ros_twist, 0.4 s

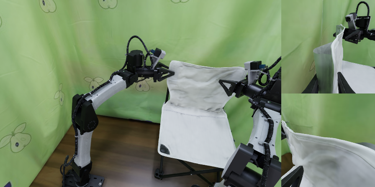R 374 -318 457, 75 67 -1, 67 -75 -2, 89. L 392 -65 458, 18 -98 0, -98 -18 0, 30. Camera -262 -47 799, 79 16 -60, 20 -98 0

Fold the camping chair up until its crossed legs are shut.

right_twist: {linear: {x: -0.023, y: 0.049, z: 0.000}, angular: {x: 0.00, y: 0.00, z: 0.37}}
right_gripper: {position: 0.067}
left_twist: {linear: {x: -0.030, y: -0.005, z: 0.001}, angular: {x: 0.00, y: -0.02, z: -0.02}}
left_gripper: {position: 0.024}
